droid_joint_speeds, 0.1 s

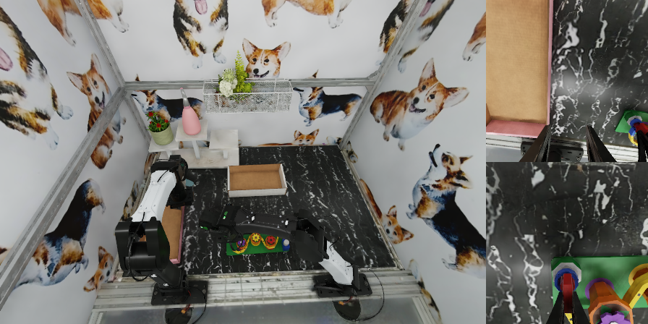R joints 70 131 112 -68 11 68, 186 117 61, 19 0 -98, 3 -100 1, 7. L joints 0 92 80 -78 1 -10, 281 302 153, 0 0 -100, 17 -99 0, 33. Camera -121 78 895, 65 -3 -76, -4 -100 0

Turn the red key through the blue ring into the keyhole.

[-0.03, -0.11, -0.24, 0.21, -0.07, -0.79, 1.00, 0.00, 0.00, 0.00, 0.00, 0.00, 0.00, 0.63]
